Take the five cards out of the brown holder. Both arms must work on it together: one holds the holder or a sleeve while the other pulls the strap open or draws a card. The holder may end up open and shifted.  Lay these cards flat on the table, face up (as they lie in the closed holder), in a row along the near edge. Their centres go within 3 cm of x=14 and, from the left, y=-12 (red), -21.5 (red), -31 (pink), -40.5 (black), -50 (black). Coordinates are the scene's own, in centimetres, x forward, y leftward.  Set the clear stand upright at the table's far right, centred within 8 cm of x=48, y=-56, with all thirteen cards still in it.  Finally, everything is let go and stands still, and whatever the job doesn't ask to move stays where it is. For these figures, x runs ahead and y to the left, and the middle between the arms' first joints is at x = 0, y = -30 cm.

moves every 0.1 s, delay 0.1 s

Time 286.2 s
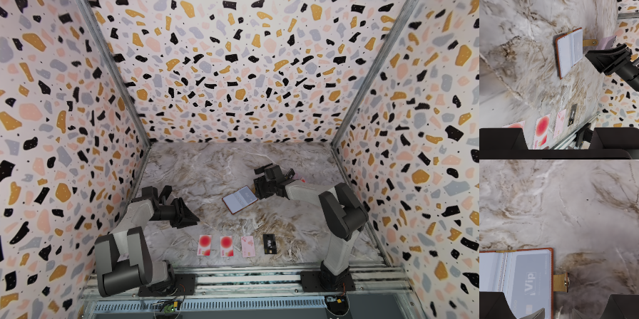C549 R529717379456575550584515552032 L462694333578555530551417520022

hold
hold
R498501500500500500491
R496502501500500500491
R495503501
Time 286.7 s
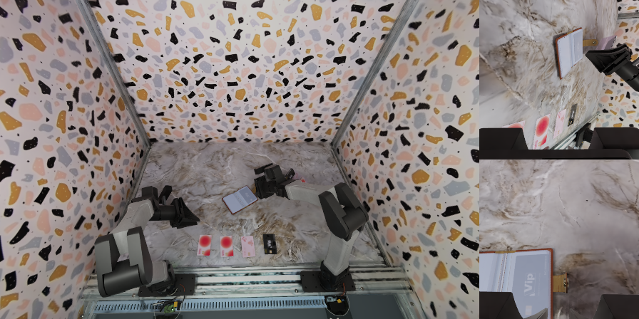C549 R529717379456575550584515552023 L462694333578555530551417520022

R494502502
R494499502
R494496503
R495496503
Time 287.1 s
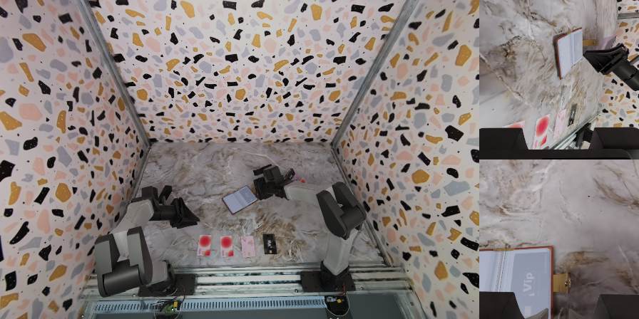C549 R528719379457576549584514552024 L462694333578555530551417520022

R495496503
R495496503
R495496503
R496496503
R496496503
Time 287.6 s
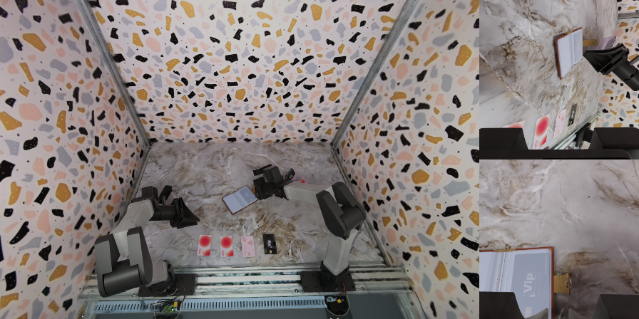C549 R528719379457576549584514552024 L462694333578555530551417520022

R497496503
R497496503
R498496502
R500497502
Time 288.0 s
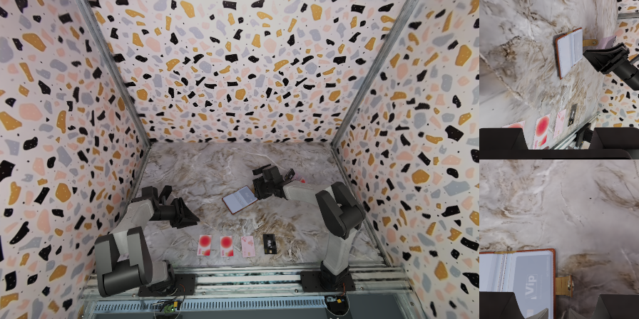C549 R527719380456575550584515552024 L462694333578555530551417520022

R500498501
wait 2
R502500501
R503502502
R503505502
R503507502
R504509500
R505510498
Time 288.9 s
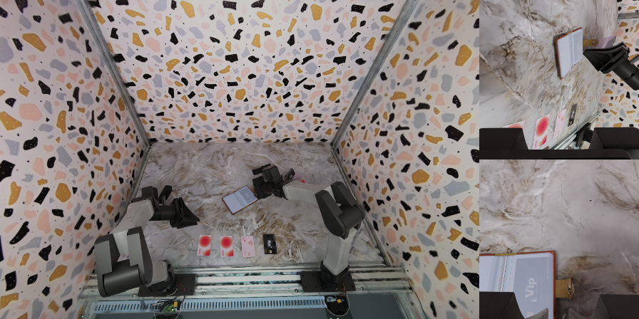C549 R527719380456575550584515552024 L462694333578555530551417520022

R505511494
R506513490
R505515487
R502513486
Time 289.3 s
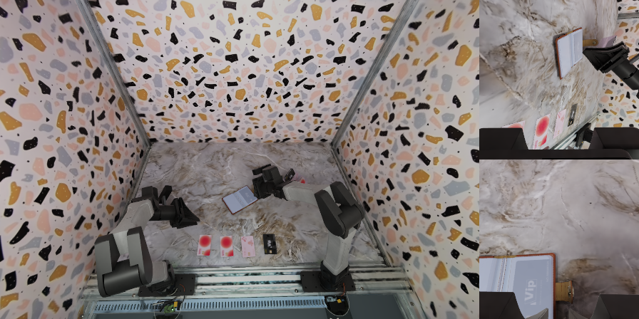C549 R526719381455573552584515552024 L462694333578555530551417520022

R501513483498500497500
R499513481498500495500
R497512480499500493500
R497512480499500492500
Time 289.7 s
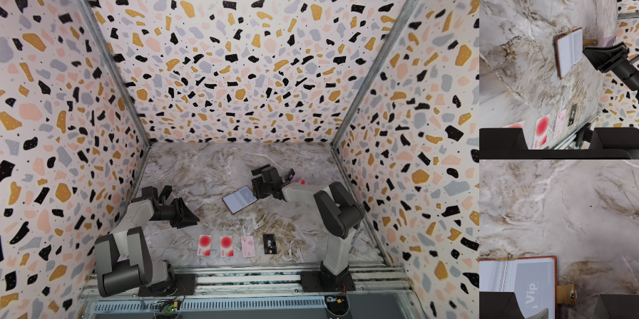C549 R525719381457572554585512552024 L462694333578555530551417520022

R499512480498499493500
R499511481498499492500
R500511483498499491500
R500510484498499492500
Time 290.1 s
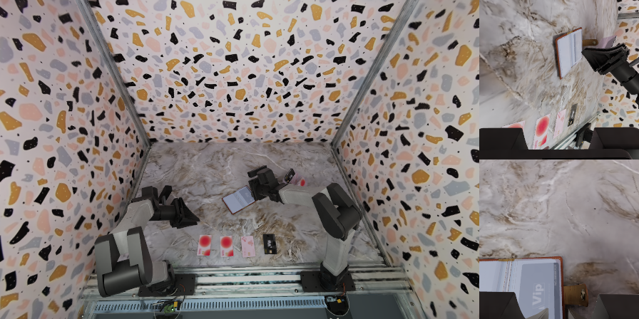C549 R523718380461572557586506551024 L462694333578555530551417520022

R500510484497499493500
R503511486496499494500
R506511487495499494500
R508511489495499495500
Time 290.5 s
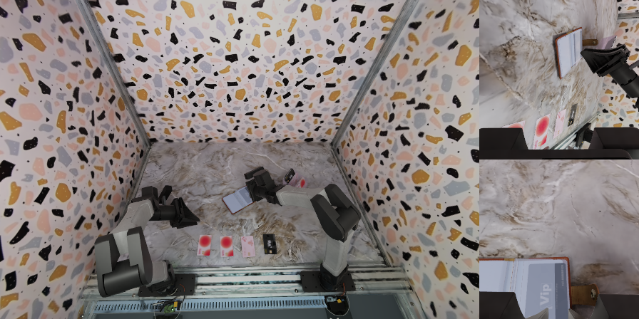C549 R521718379462572559585502552024 L462694333578555530551417520022

R508512489495499495500
R508512489495499495500
R508511489495499495500
R508511489495500495500
R508511489495500495500
R508511490495500496500
R507511490495499496500
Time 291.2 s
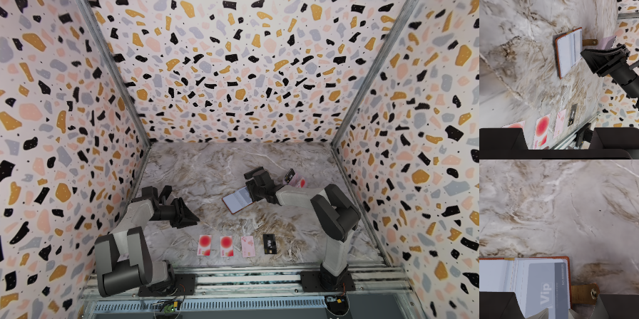C549 R521718378463572559586502552024 L462694333578555530551417520022

R507511490495499497500
R507510491496499497500
R506510492496499497500
R506509492497499497500
R505509492497499497500
R505509493497499497500
R505509493497499498500
R505508493497499498500
R505508493497499498500
R505508493497499498500
R505508493497500498500
R505508493497500498500
R505508493497500498500
R505508493497499498500
R504508491497499498492
R503508488497500498492
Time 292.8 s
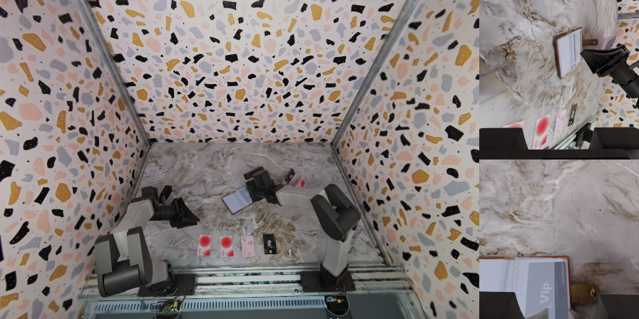C549 R521718378463572558585502552021 L462694333578555530551417520022

R502508488497500497500
R502508488497500498500
R499508486496500498500
R498508485496500499500
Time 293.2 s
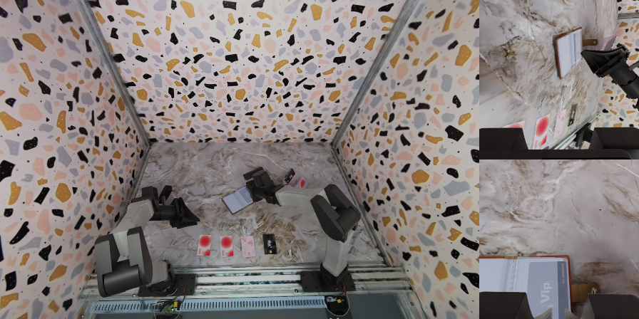C549 R521718378464572559586500552015 L462694333578555530551417520022

R496506487494499502500
R496505489491499506500
R495504490489499510500
R495504490486499514500
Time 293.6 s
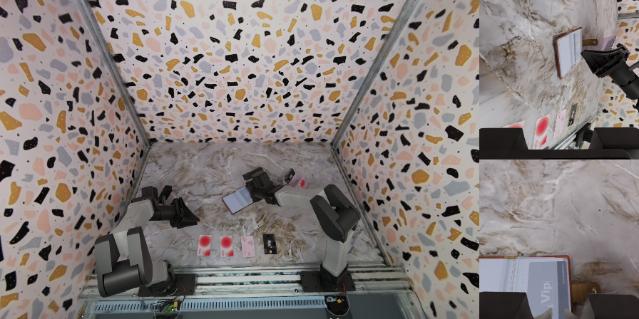C549 R521718378465572559586500551015 L462694333578555530551417520022

R494503490485499518500
R493503490484499519500
R492502490485498519500
R491501492486498519500
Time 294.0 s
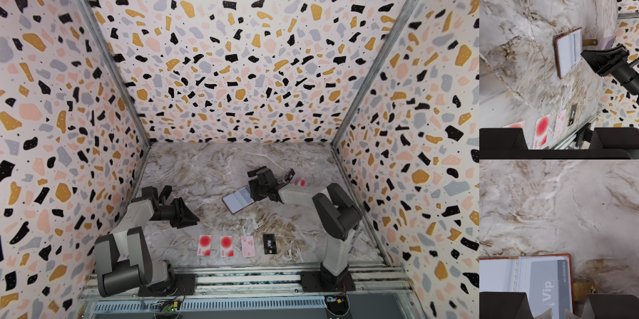C549 R521719377454573550584518551015 L462694333578555530551417520022

R491500494488499518500
R490500496489500518500
R489501495490500516500
R489501494491500514500
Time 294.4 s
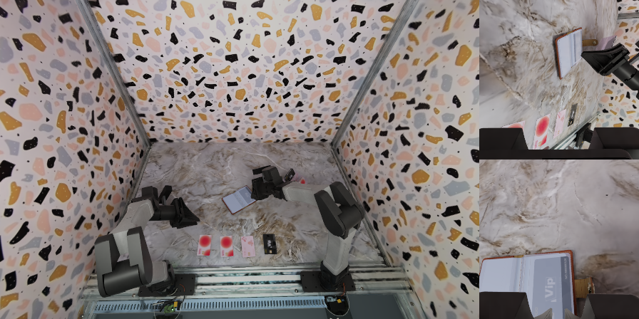C549 R522718377446572544581532549015 L462694333578555530551417520022

R488500493492500514500
R487499492492500515500
R486496491491500516500
R485494490491499516500
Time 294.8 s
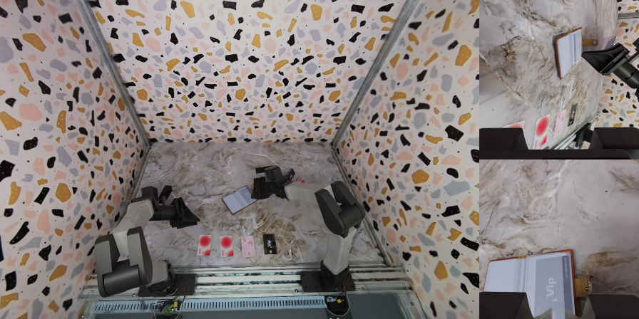C549 R522718376441570541579540546015 L462694333578555530551417520022

R484491490491499516500
R484489491492498516500
R483486492493499516500
R483483494494499517500
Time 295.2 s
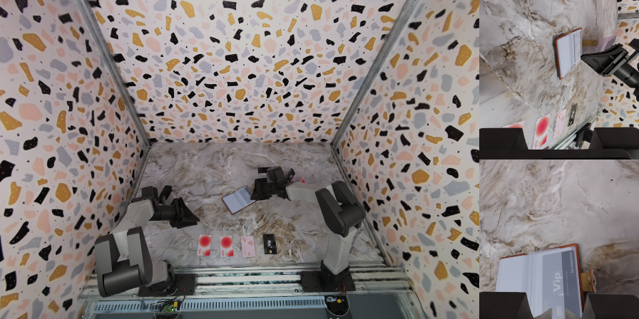C549 R520718373435568535576550542015 L462694333578555530551417520022

R482480496496500514500
R481477498499500512500
R483478502502500510500
R484477506504500510500
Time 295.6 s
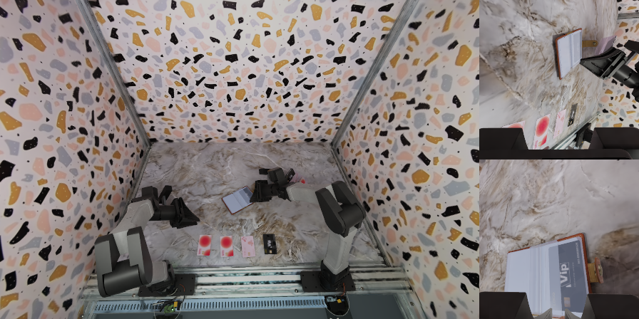C549 R519718370433567531574556538015 L462694333578555530551417520022

R484477507505499509500
R484477507506499509500
R484476510507499509500
R484475513508500509500
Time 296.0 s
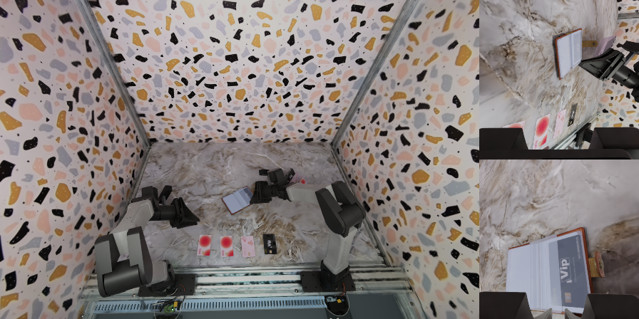C549 R520719367433569528574558536015 L462694333578555530551417520022

R483472518510500510500
R483472518511500510500
R485473520512500509500
R488474523513501508500
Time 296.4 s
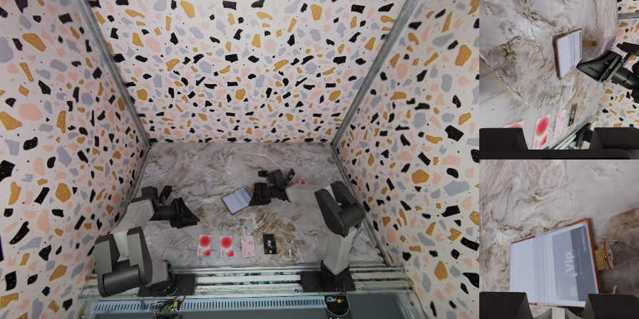C549 R518719365432569525572560534015 L462694333578555530551417520022

R490475524513501507500
R490476524513501507500
R491477522512501506500
R492479521511501506500
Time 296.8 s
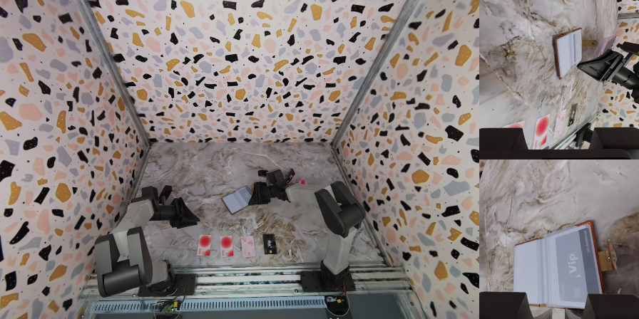C549 R517717366430566527571561535015 L462694333578555530551417520022

R494483518510501505500
R495488514507500503500
R497494508504500502500
R500499503
